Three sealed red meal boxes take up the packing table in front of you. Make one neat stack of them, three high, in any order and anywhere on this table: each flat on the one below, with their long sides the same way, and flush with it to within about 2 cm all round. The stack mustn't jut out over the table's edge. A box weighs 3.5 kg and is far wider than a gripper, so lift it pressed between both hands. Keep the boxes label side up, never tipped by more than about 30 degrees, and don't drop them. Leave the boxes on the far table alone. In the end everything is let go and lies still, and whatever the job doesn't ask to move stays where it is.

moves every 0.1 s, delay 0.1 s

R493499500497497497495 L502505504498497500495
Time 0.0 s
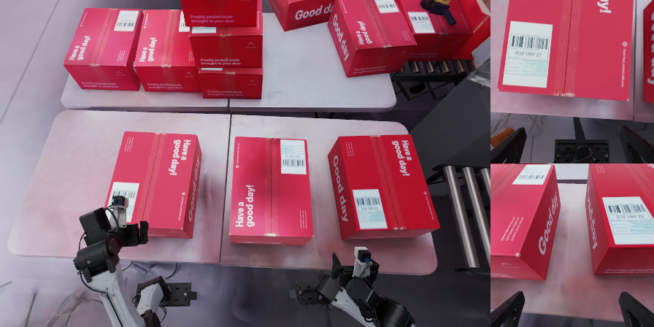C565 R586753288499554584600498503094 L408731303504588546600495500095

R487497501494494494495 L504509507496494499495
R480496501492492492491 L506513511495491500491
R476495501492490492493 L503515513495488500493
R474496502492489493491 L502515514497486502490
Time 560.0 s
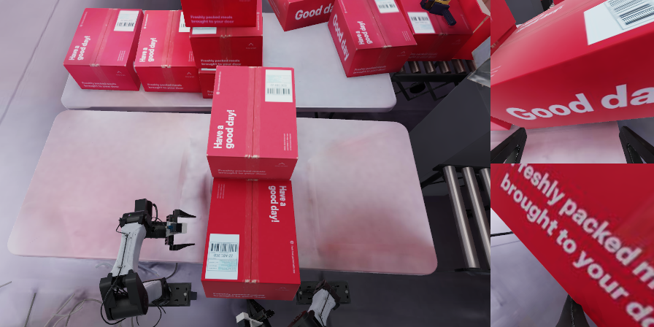C565 R500791255457515589571445543000 L450764309589545504497516401094

R502505502505500495500 L510457512511501500500
R502507502505499495500 L518458512512504500500
R502507502505499495500 L524460512513506500500
R503505503505499495500 L524464512513507501500
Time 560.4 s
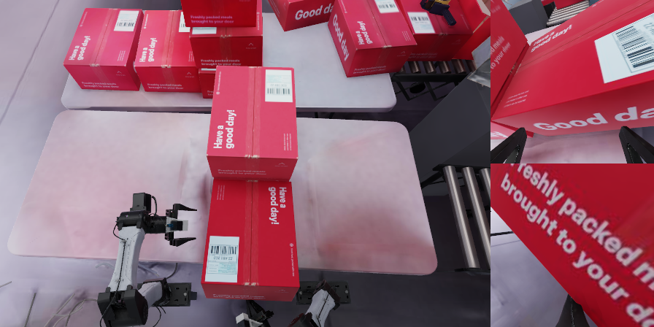C565 R500794254457515589571445544000 L454752311589545507494528404094

R503506503506499494500 L528468514514507501500
R503506503506499494500 L532472515514508502500
R503506503506500493500 L533477513513508502500
R503505504506500493500 L536477514515507501500
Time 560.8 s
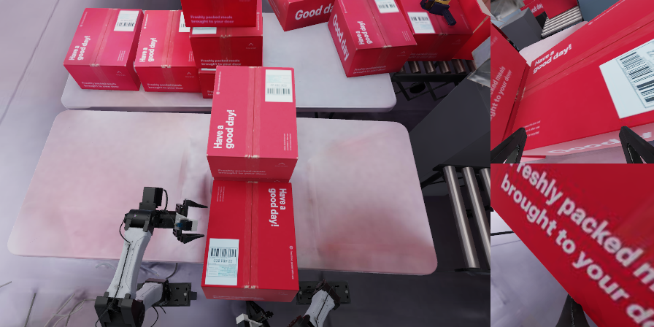C565 R500797253456515589571445544000 L464744311589546502483537409094

R503505504506500494500 L538480515515507501500
R504505504506499494500 L540482515515507501500
R504505504506499493500 L542481515517506500500
R505505504506499493500 L544483515517505500500
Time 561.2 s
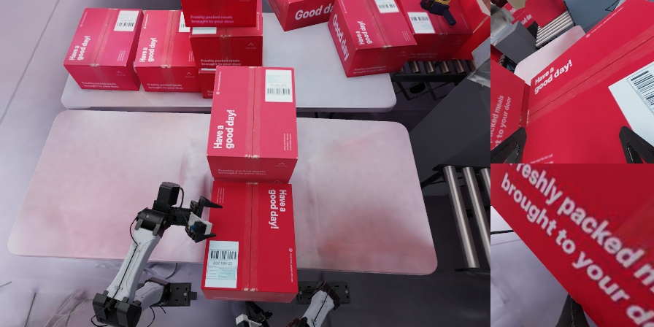C565 R499800253456515589571445544000 L476740311588547497472546416094

R505505504507499493500 L543485514517505499500
R505506505507499492500 L545484514518504498500
R505506505507499492500 L546484514519504497500
R505504505507499493500 L545483512519504497500
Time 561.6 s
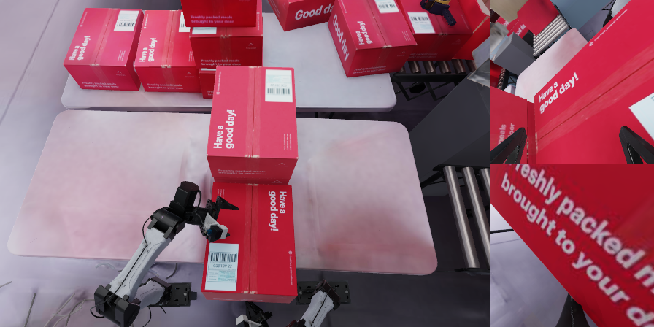C565 R499804252456515588571445545000 L489739309587549495464555425094

R505504505508499492500 L547482512519503496500
R505505506508499492500 L548482512519502495500
R505504506508499493500 L548482510519502494500
R505503506507499493500 L549482510519502493500
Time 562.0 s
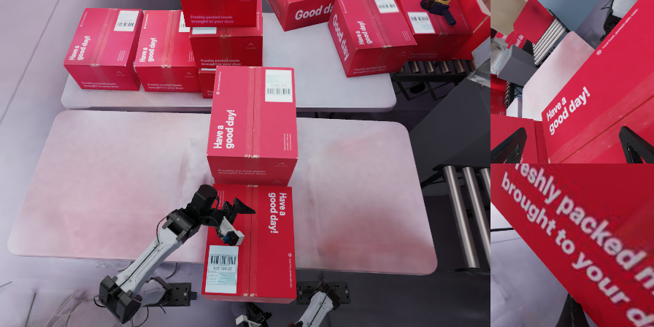C565 R499807252455515588570445545000 L502738307587550494459564435094

R505503506508498493500 L550481510520502492500
R505502506508498492500 L550480510519502491500
R505503507508498492500 L551480508520502491500
R505503507509498491500 L552479508520502490500
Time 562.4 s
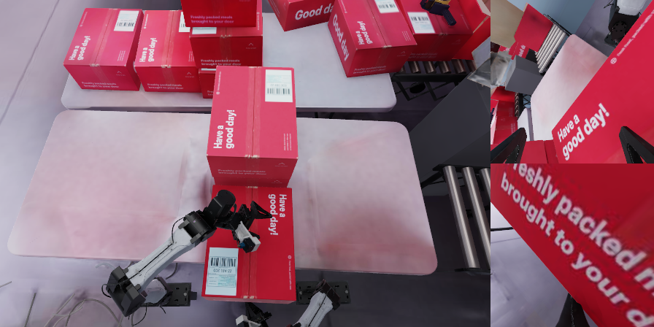C565 R499810252455515588570445545000 L515739305587549495457572446094

R505503507509498491500 L551479506520502489500
R506502507508499492500 L552479506521502489500
R507501507507499492500 L552480505521502488500
R507499507507500493500 L551479505520501488500
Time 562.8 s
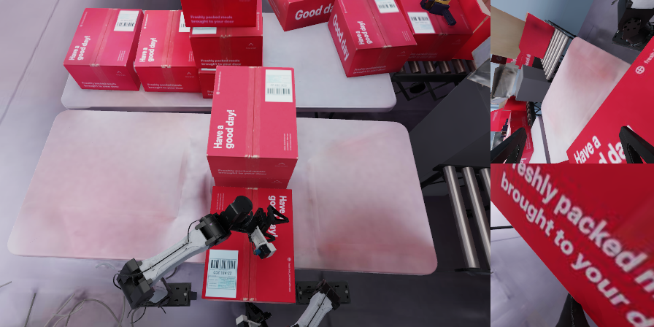C565 R499813252455516588570445546000 L528739303589546497457580458094

R508499506506500493500 L552480503520501487500
R508500506506500493500 L553481503520502486500
R509499506506500493500 L552481502520502486500
R509500506506500493500 L552484502520502486500
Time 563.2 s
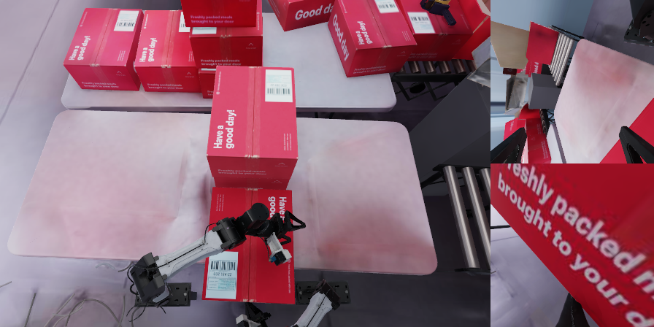C565 R499815251456518588571448546000 L542740300591542498459587472094

R509500506506500493500 L552486500520502485500
R510500506506500493500 L550486500519502485500
R510502506505500493500 L548491499519502485500
R510503505504500493500 L544492499518502486500
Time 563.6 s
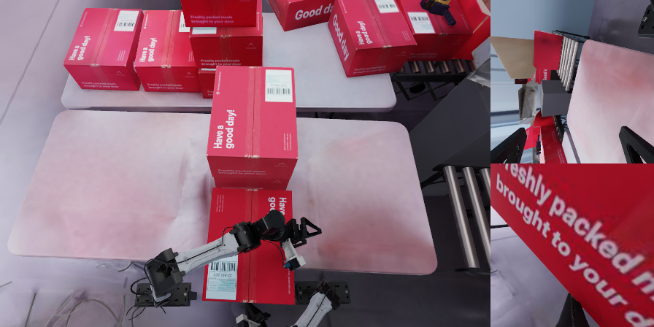C565 R499816251456518588572448546000 L555744297593537499463592485094

R511504505504500494500 L540492499516502486500
R511505505503501494500 L535490499514501486500
R512510504502501494500 L525484501511500487500
R512515504500502495500 L518479503509500488500
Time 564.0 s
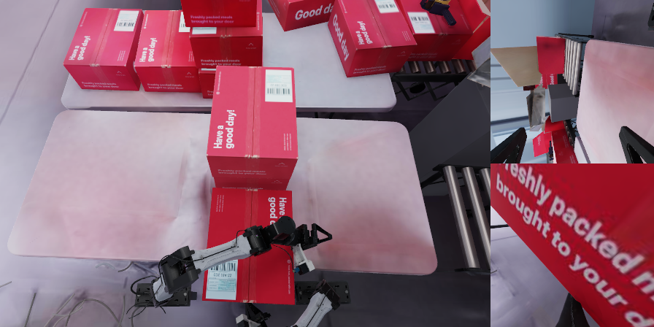C565 R499816251456518588572448546000 L563750295594534500466594496094

R512518503499502495500 L513476504507499489500
R513521503499502495500 L512477504506499490500
R513524502498503495500 L511481503505499491500
R513527502497503496500 L510483503504499492500
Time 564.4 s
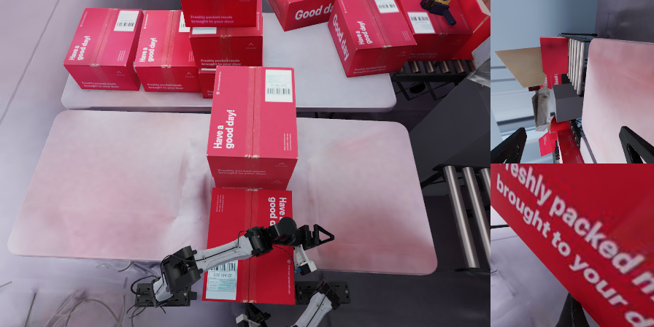C565 R499816251456518588572448546000 L565749295595531500469595499094

R514530502495504496500 L510483503504499492500
R515532502494505496500 L510482502504499492500
R515531502493506496500 L510483502504499492500
R515530502493506496500 L510483502504499492500
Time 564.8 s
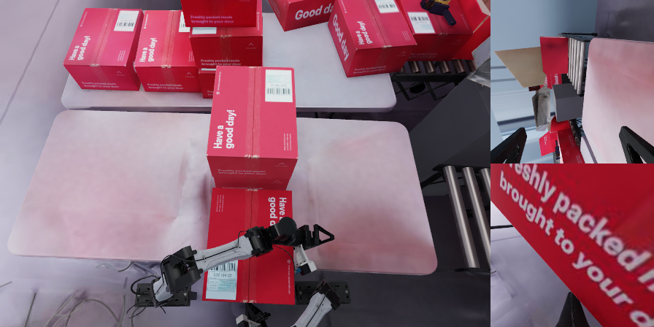C565 R499817251455517588571447546000 L565749295595531501469595500094

R514529501493506496500 L510482502503500492500
R514528501493506496500 L510483502503500492500
R515528502493506496500 L510483502503500492500
R515528502493506496500 L510483502503500492500
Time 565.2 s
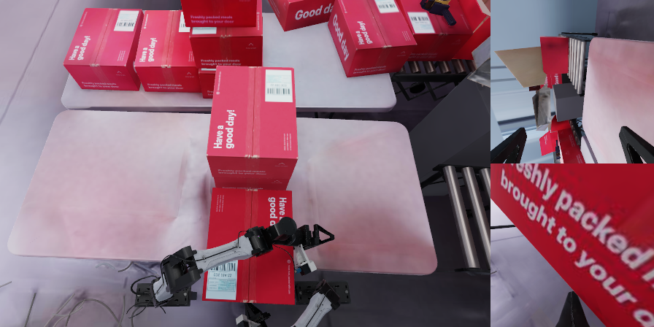C565 R499818251455517588571448547000 L565749295595531501469595500094

R516528502494506496500 L510483502503500492500
R516528502494506496500 L510483502503500492500
R516528503494506496500 L510483502503500492500
R516527503494506496500 L510484501503500492500
R516527503494506496500 L509485501503500493500
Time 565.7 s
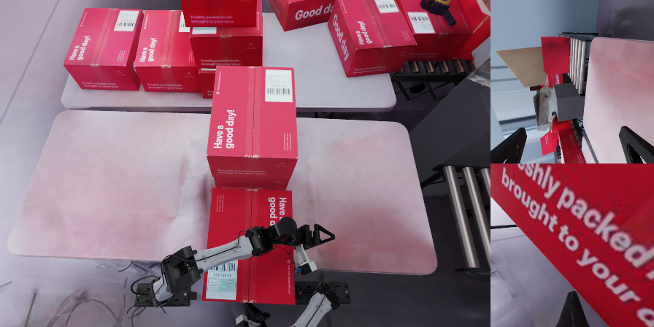C565 R499818251455517588571448547000 L565747295596529501471596500094

R516527503493506496500 L506490500502500494500
R516526503493506496500 L505492500502500495500
R516526503493506496500 L505493499501500496500
R516526503494506496500 L505495499501500497500
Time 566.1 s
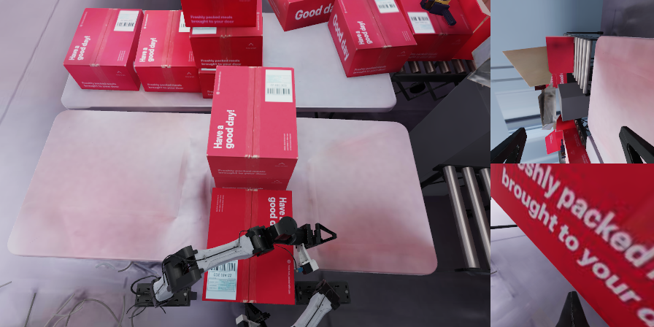C565 R499818251455517588571448547000 L566746296596527501473596501094

R516526503494506496500 L504496499501500497500
R516526503494506496500 L504496499501500497500
R516526503494506496500 L504496499501500497500
R516526503494506496500 L504496499501500497500
R515524502493506496500 L504496499501500497500
R513519501493505497500 L504496499
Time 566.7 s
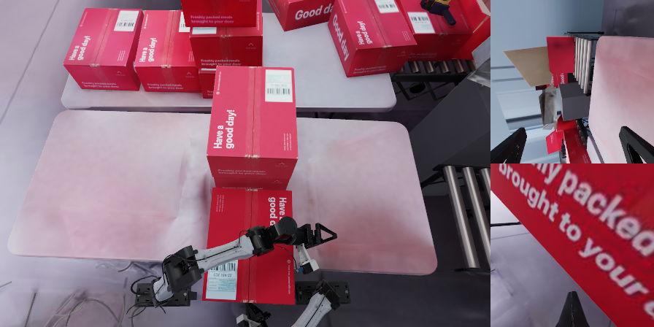C565 R500821252456518588571447546000 L566745296597526501474597502094

R510513501494505498500 L503497500
R508510502496504497500 L502497501
R507509502496504497500 L501496501
R507508502497504497500 L500496501
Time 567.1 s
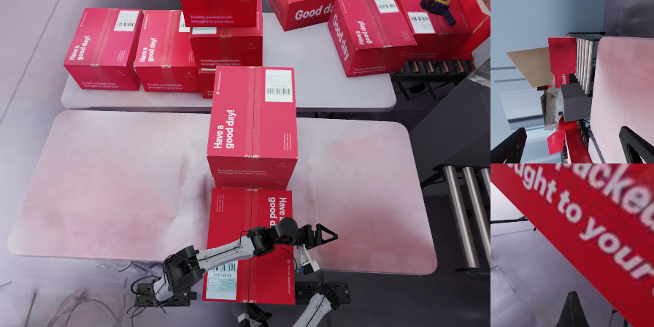C565 R501823251457520588572448547000 L567745295597525501475597502094

R507508502497504497500 L500497501
R507508502497504497500 L500497501
R507508502497504497500 L500497501
R507508502497504497500 L501501514
R507508502497503497500 L501505527499499499500
R507507502497503497500 L501508536
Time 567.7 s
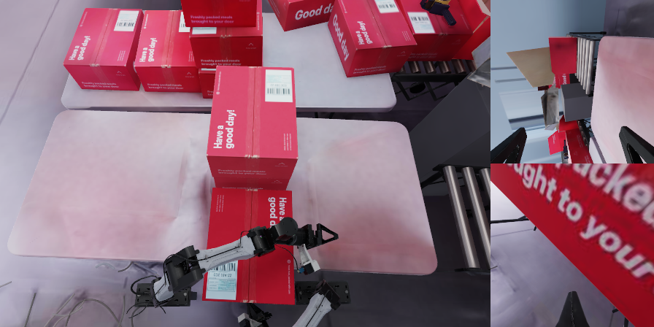C565 R501823252457520588572448547000 L568745296597524501476597503094

R506506501498503497500 L497512541
R505505501498503498500 L495514529
R504505501498502498500 L496514512
R504504500498502498500 L498515500500504499500
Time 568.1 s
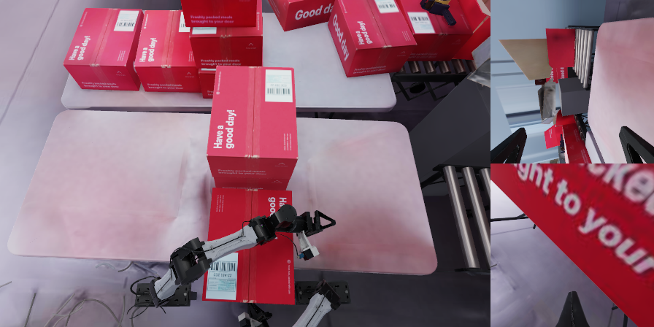C565 R502824252458521588572448546000 L568750308597524504476597500094

R504504501498502498500 L498520496500504500500
R504504501499502498500 L496528496499503501500
R504504501499502498500 L495532497
R504504501499502498500 L492526498
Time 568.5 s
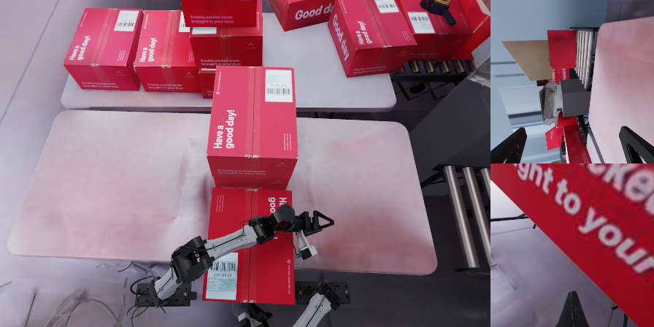C565 R502824252458521588572448546000 L568753308597523502477597501094

R504504501498502498500 L489517499499502502500
R504504500498502498500 L487510498
R503504500 L485505498499501501500
R503503500 L485503500498501501500
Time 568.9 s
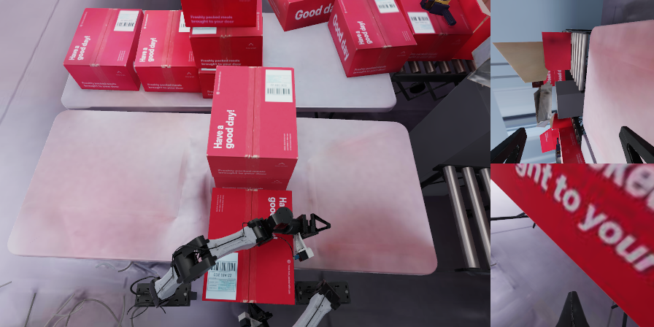C565 R502824252459522589572448546000 L566760307597525501475597500094

R503503500 L486502501497501503500
R502503500 L486504502496500505500
R502503500 L485506502495500506500
R502503500 L484508502494500506500
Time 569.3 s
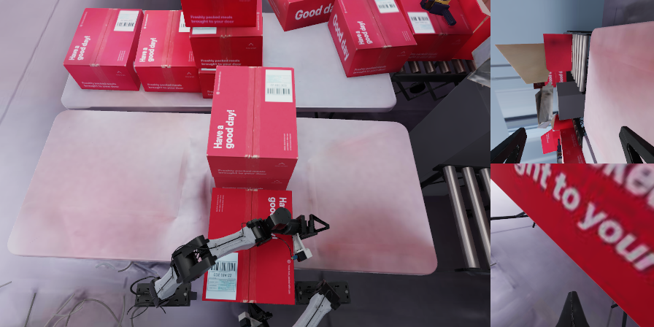C565 R502824252459522589572448546000 L565760306597524500476597501094

R502503500 L483510502494500507500
R502503500 L483512502493499508500
R502502500 L483514502492499509500
R502501500 L482515502492499509500
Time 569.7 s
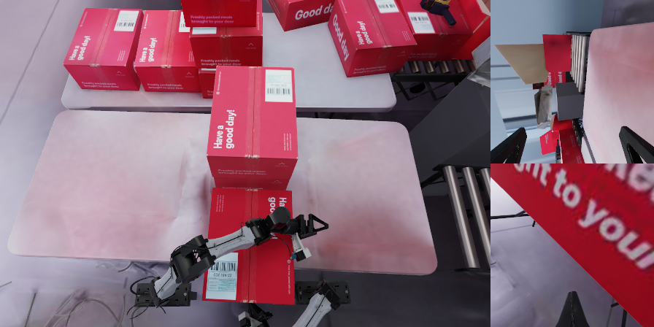C565 R502824252460523589572448546000 L565760307597525499475597500094

L481515501492499508500
L480515501492499508500
L480516501492499508500
L481517500492499508500
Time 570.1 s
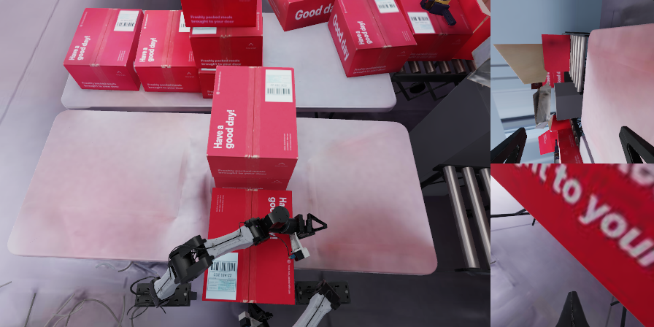C565 R502825252460524589572448546000 L563759307597526499474597499094

L481518500492499509500
L480519500492499509500
L479520499492499509500
L478520499492499509500
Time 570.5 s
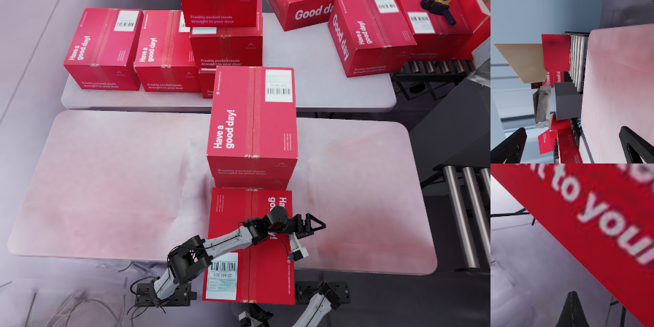C565 R503825252460524589572448546000 L562759307597525499475597499094

L477520499492499510500
L476521498491499510500
L475520498491499511500
L474520498491499511500
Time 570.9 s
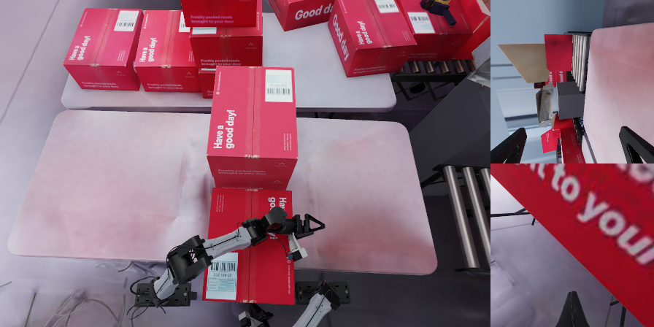C565 R503825252460524589572448546000 L562759307597523499477597500094

L473521498490499512500
L471521498490499512500
L471522498489499512500
L470522498489499513500
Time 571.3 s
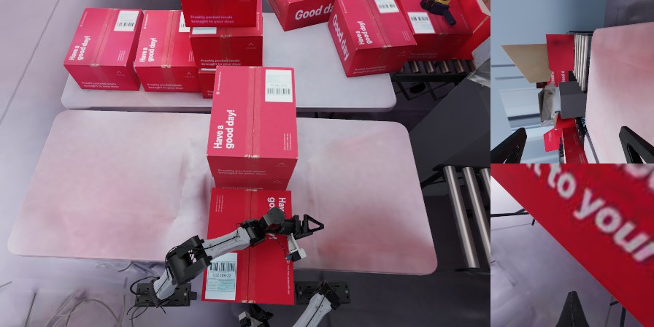C565 R503825252460524589572448546000 L560759306598522500478598502094

L471523498489499513500
L470523498489499513500
L470523498488499513500
L471523499488499513500
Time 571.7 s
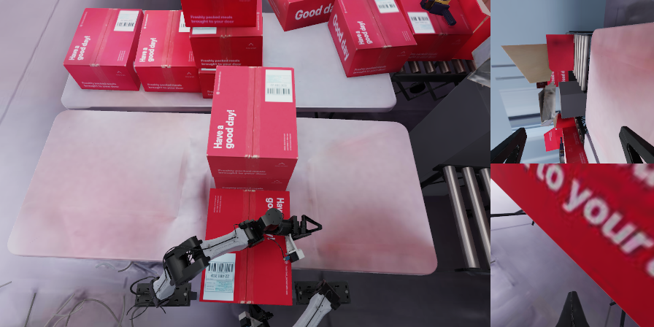C565 R503825252460524589572448546000 L559759306598522500478598502094

L474523499488499513500
L475522499488499512500
L475522500488499512500
L475522500489499512500
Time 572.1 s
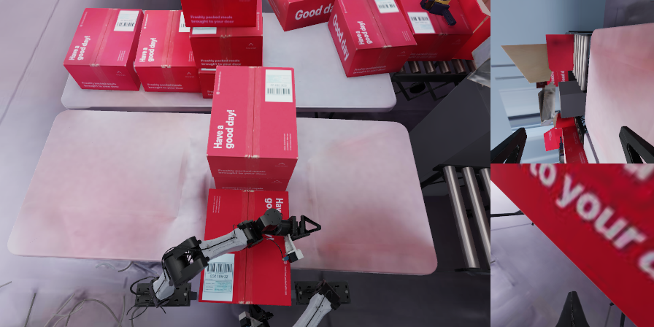C565 R503825252460524589572448546000 L558759305598522500478598502094

L475522500488499513500
L475522500488499513500
L475522500488499513500
L473522499488499513500
L472522498488499513500
L470522498488499513500
L469523498488499513500
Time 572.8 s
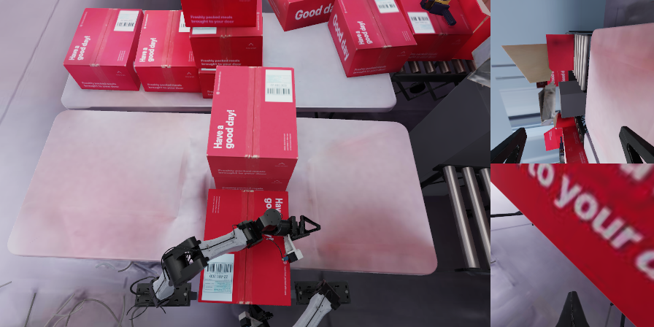C565 R503825252460524589572448546000 L557759305598522500478598502094

L469523497488499512500
L470522497489499512500
L470523497489499512500
L470523497488499513500
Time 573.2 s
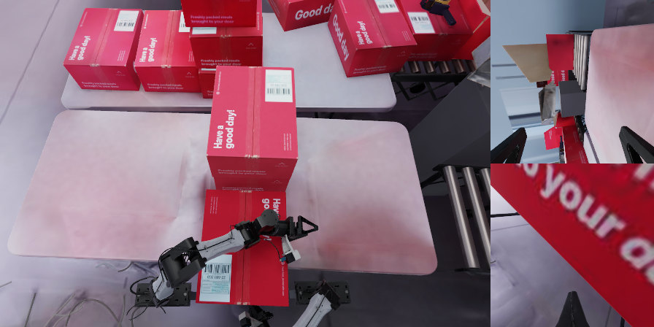C565 R503825252460524589572448546000 L555759305598522500478598502094

L472523498488499512500
L473523498488499512500
L475522498488499512500
L475522499488499512500
